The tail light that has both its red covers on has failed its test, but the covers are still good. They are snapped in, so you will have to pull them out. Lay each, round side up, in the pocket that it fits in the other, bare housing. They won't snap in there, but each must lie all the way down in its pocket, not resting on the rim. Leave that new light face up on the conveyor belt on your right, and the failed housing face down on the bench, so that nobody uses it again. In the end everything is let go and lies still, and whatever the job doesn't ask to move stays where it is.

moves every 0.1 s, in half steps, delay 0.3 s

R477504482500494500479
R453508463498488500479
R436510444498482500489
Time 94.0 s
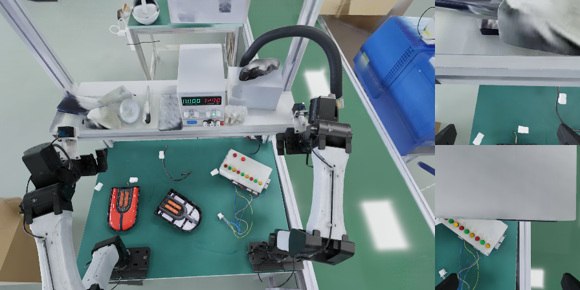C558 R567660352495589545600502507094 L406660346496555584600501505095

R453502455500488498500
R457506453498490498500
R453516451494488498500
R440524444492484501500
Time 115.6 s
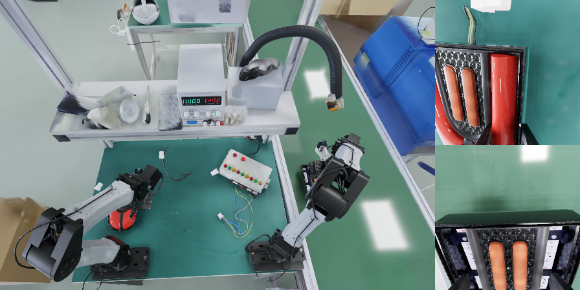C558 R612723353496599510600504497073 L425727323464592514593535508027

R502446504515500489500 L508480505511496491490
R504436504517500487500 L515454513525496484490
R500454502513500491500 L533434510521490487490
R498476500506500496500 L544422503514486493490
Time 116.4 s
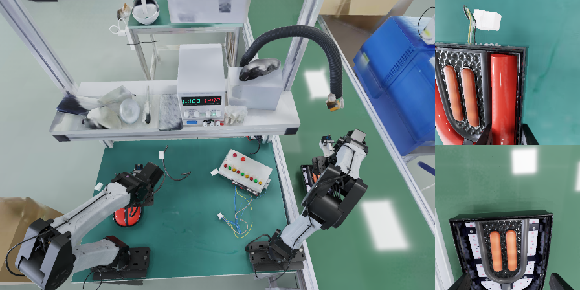C558 R613713354503598519600497497073 L432718326472593522596526513027

L539468479492482505490
L539474479494482504490
L545478477492482507490
L561478478492482507490
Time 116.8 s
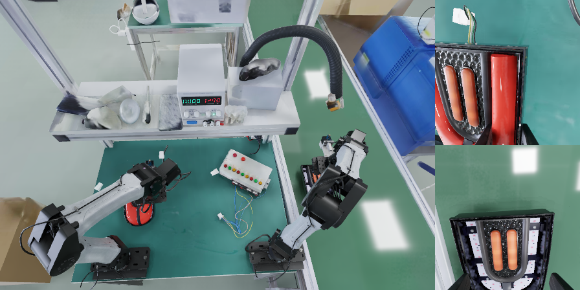C558 R613713354503598519600498497073 L444712325473595518596524517027

L547480483494486506490
R498502496 L543482481494484506490
R498502496 L543486479493484509490
R496502496 L557488478493484511490
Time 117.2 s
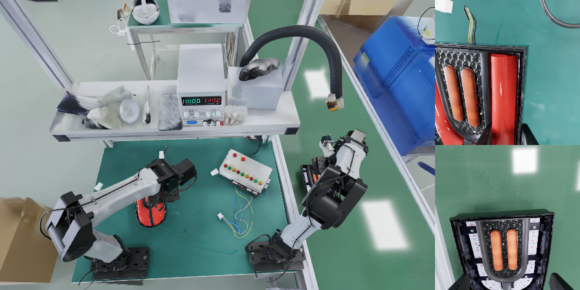C558 R613713354503598519600498497073 L456710324473595514595524521027

R496502498 L543490479495488508490
L539498477493486511490
L533504478491484515490
L537510482491484517490
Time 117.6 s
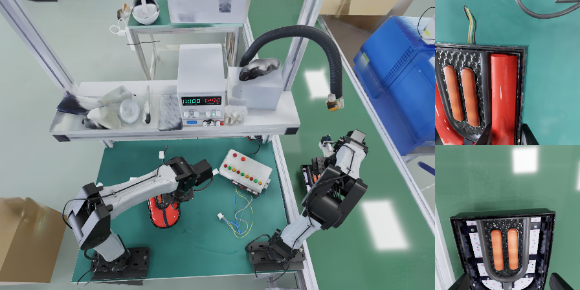C558 R613714354503598518600498497073 L468710323473596511594524525027

L531510480491486515490
L509510479493488515490
L491510483493490516490
L483510485493492516490
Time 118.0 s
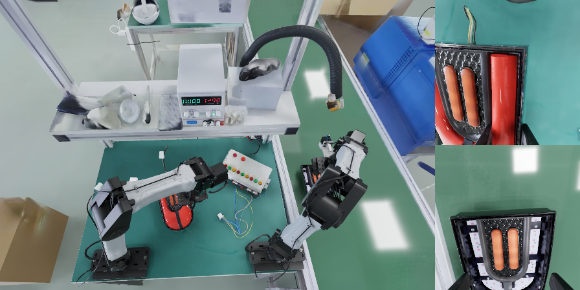C558 R612714354503598518600498497073 L479713322471596506592526529027

L483510487495494516490
L485506487495494514490
L487504489497496512490
L487504491497496510490
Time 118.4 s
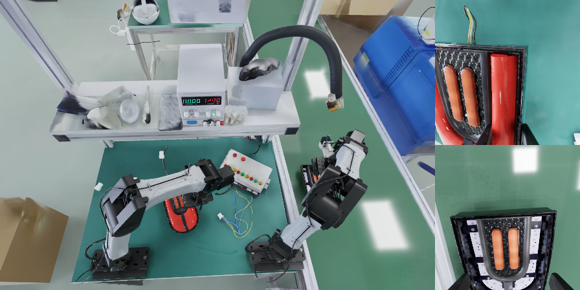C558 R612714354503598518600498497073 L481717321469595503590529533027

L489506491497496510490
L487504493497496510490
L487500493497498510490
L485494493497498510490
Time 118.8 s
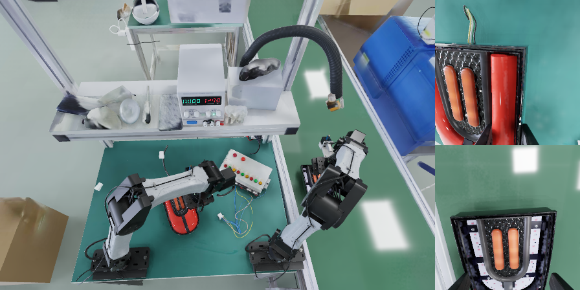C558 R612714354503598518600498497073 L482720321467594501589531534027

L485488493499500508490
L485488493499500508490
L483488491499500510490
L483488491499500510490
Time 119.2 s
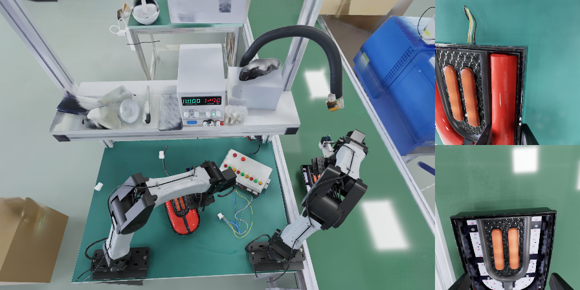C558 R612714354503598518600498497073 L482721321466594500588532534027

L483488491499500510490
L482488493499500510490
L482488493499500510490
L482488493497500510490
L482488493497500510490
L482488493497500510490
L479490491497500510490
L479490491497500510490
L482492493497500510490
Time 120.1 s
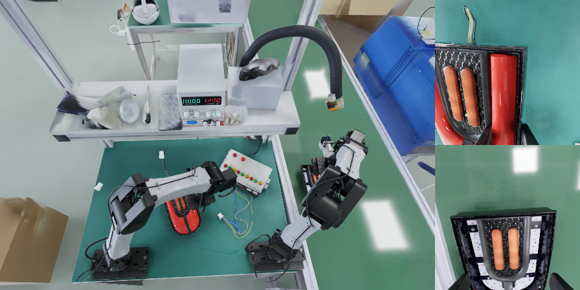C558 R612714354503598518600498497073 L483721321467594501589531535027

L484492493499500508490
L484492493499500508490
L484492495499500508490
L482498493497500510490
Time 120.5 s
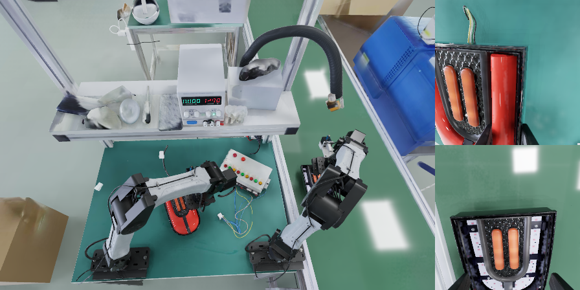C558 R612714354503598518600498497073 L482721321466594500588532534027

L482504493495500512490
L481508491495500514490
L479510491495500514490
L480508493495500514490
L482506493495500512490
L482504493495500512490
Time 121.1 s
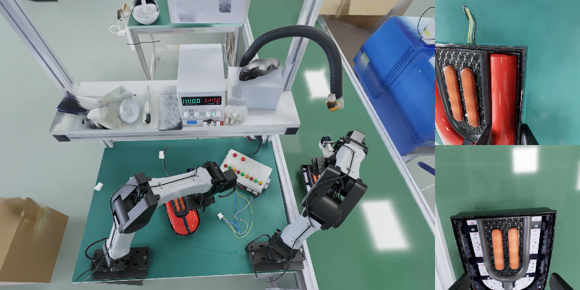C558 R612714354503598518600498497073 L482723320464593499587535534027

L482500493497500510490
L484494495499500508490
L484492495499500508490
L484492495499500508490
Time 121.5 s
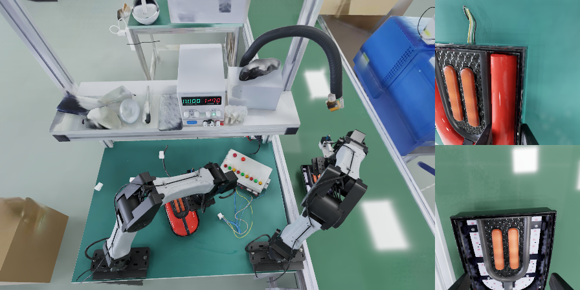C558 R612714354503598518600498497073 L481725320461592498586537534027

L484492495499500508490
L484494495499500508490
L484492495499500508490
L486494495499500508490
L486494495499500508490
L486494495499500508490
L486494495499500508490
L486494495498500506490
L488494497498500506490
L492496499
L494496498
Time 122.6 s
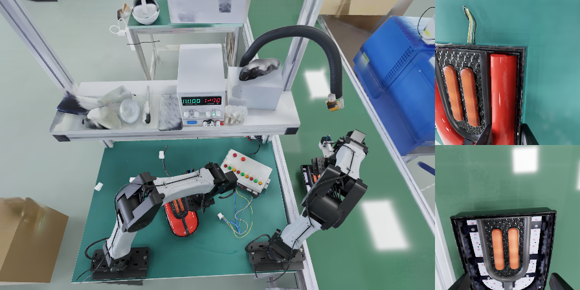C558 R612714354503598518600498497073 L481725320460592497586539534027

L494498500
L496498500
L496498500
L494498500
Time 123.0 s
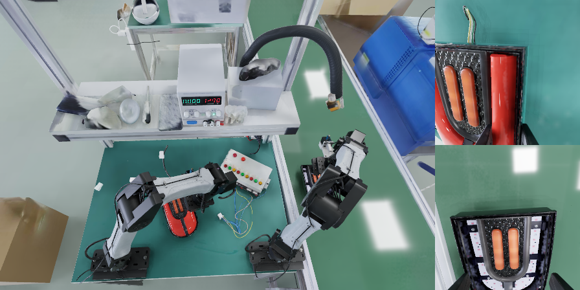C558 R612714354503598518600498497073 L480724319459591496585540534027

L496498500
L496498500
L496498500
L496498500
L496498500
L496498500
L496500502
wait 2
R502500500500500500466 L500498502500500500514
R502500500500500500466 L502498500500500498513
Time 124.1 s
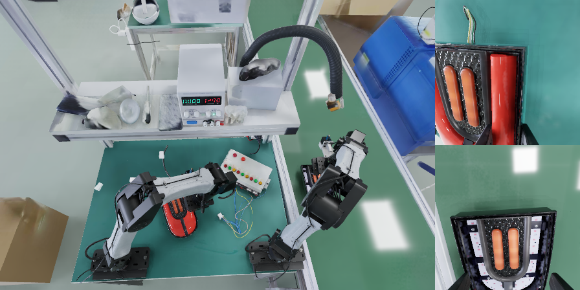C558 R612714354503598518600498497073 L480724319458591496585540534027

R500500500500500500482 L502496500502500498512
L506498502
R471492492500498502500 L510490505505500490500
R443486484500496502500 L513478507507500485500
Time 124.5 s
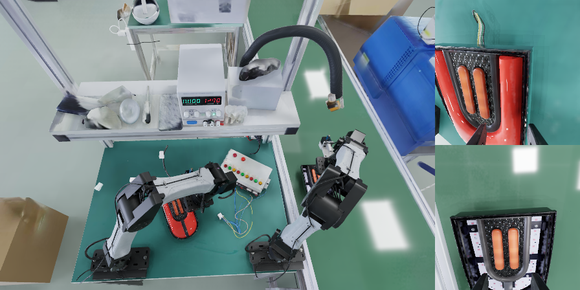C558 R612714354503598518600498497040 L479723319457590496585542533039

R420480479502494504500 L515468507509500481500
R435482488502494504500 L516468507509500481500
R437486486 L516464507511500479500
R431492481500498506500 L516462507511500479500
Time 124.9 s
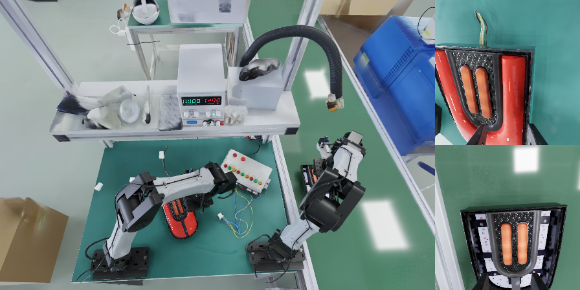C558 R608713352502598519600498498040 L479723319457590496585541533039

R414490476499496508500 L517458509513500477500
R435488482500498506500 L516464507511500479500
R437488484501498508500 L507458508511500479500
R431492481499498508500 L499450508511500481500
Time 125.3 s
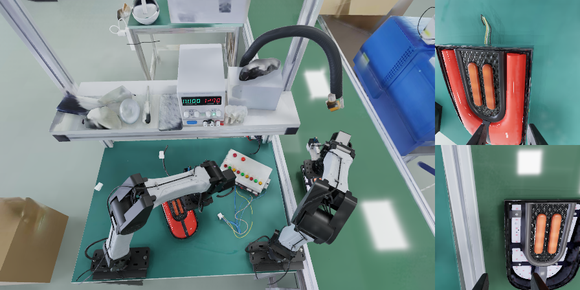C558 R597710349501598520600499502040 L479718319462593499587536535039

R414492476499496508500 L493440509511502479500
R431492481499498508500 L493452509509502481500
R433492480499500508500 L475460510507502485500
R429494481499500508500 L457468513505502488500
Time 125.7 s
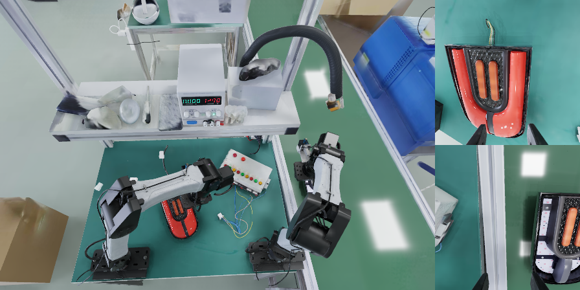C558 R586707346499598521600500506040 L480712319468595502589529536039

R414494476497496510500 L441468512505504490500
R435494480497498508500 L455472511505504490500
R437494484497500508500 L453478511505506492500
R429498487495500508500 L445484512505506492500
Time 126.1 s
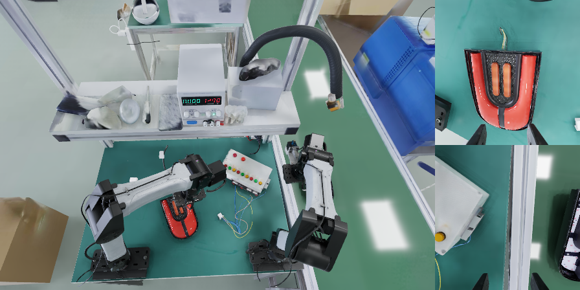C558 R574705343495597522599502510040 L474705320472596504590524537039

R415496484495498508500 L431486511506506494500
R413494486494498506500 L425482511507506491500
R415494488494500506500 L425484511507508491500
R423494491492502505500 L429490511506508494500
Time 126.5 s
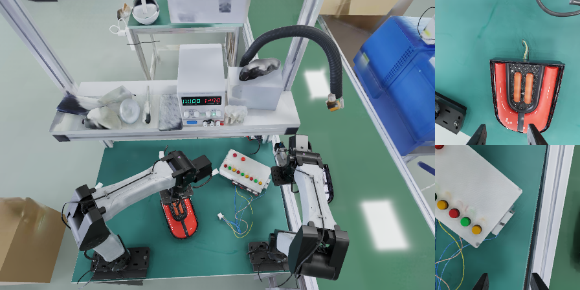C558 R562704341491597522599506515040 L464701320473596505590523538039

R425492493494502504500 L429492511508508493500
R424488497496502504500 L429494511508508495500
R422486503496502504500 L428496509508508495500
R420488503496502504500 L430496509510510495500
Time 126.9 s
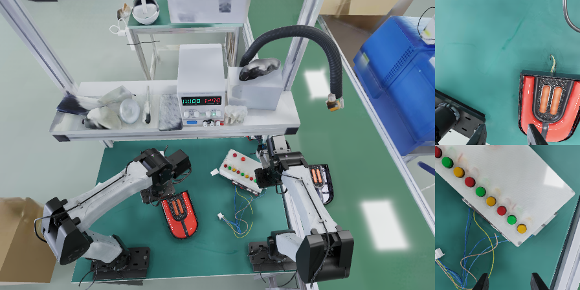C558 R547703338486597518597510521040 L450698321474596506589522539039

R418490501496504502500 L432498507510510495500
R416492500498502502500 L432498507510510497500
R440492506 L457498511510510497500
R440494506502506502500 L459500511510512497500
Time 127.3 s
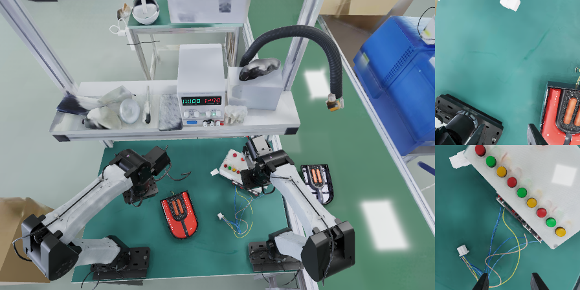C558 R534702336483597515596513525040 L437696320474596506589522540039

R432496505502504502500 L455502511510510497500
R414496500502500502500 L442502508512508497500
R430496505 L461500513514508497500
R432498505504504504500 L465500514514512499500
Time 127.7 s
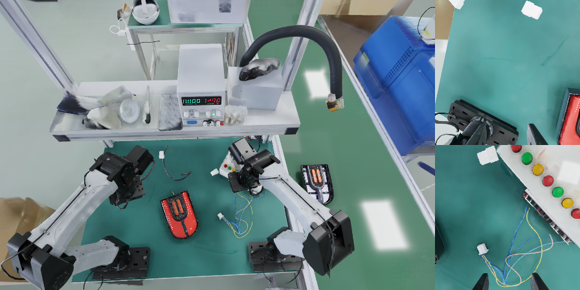C558 R523702333482598512595515527040 L427695319473596507589522540039

R428500501504502504500 L463502516514510499500
R411504494504500504500 L451502515516508499500
R428502501504500504500 L465500520518508499500
R430504501506502504500 L467500522518510501500
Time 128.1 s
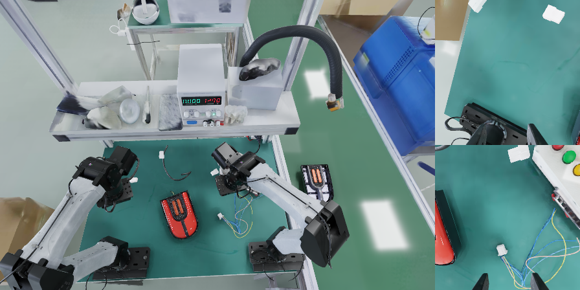C558 R512702330480598510594516530040 L419694316473596507589522540039

R424506499506502506500 L466500524518510501500
R409510492506500506500 L457500521518508503500
R426508497506502506500 L468500524518508503500
R428514499506502504500 L470498524520510503500
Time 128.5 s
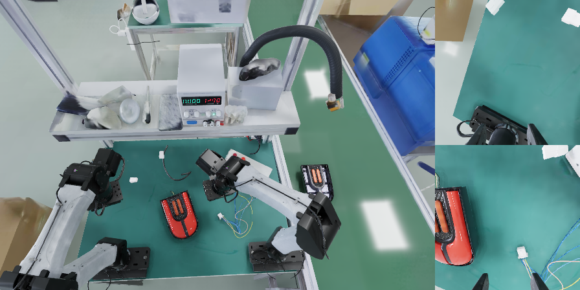C558 R502704326479597509593517533040 L412694314472596508588523541039

R424518499506502504500 L464498524520510503500
R409526492506500504500 L455498523520508505500
R426522497506500506500 L470498528520510505500
R440536506506502506500 L466498528520512505500
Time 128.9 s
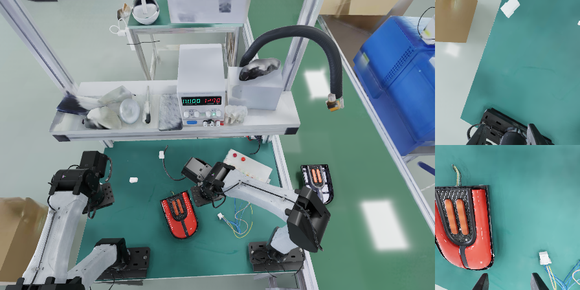C558 R491706322478597508592518535040 L405693312470595509588523542039

R449548515508502503500 L460496525522510507500
R455556517508502501500 L457496523522508507500
R469546510 L458494525522510507500
R483526509 L460494529522512507500
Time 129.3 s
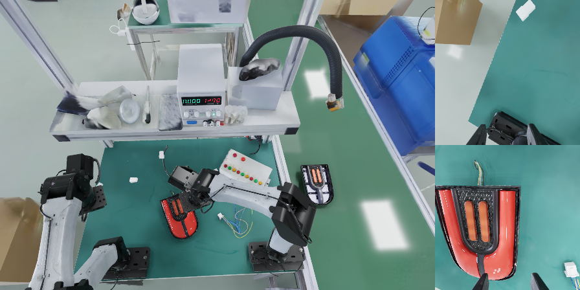C558 R482711320476597508591519538040 L399693310468594510587525543039

R487512511 L458494531522512507500
R491510511 L470494536522514507500
R493512509 L474494538522514507500
R495512508 L474494536522512507500
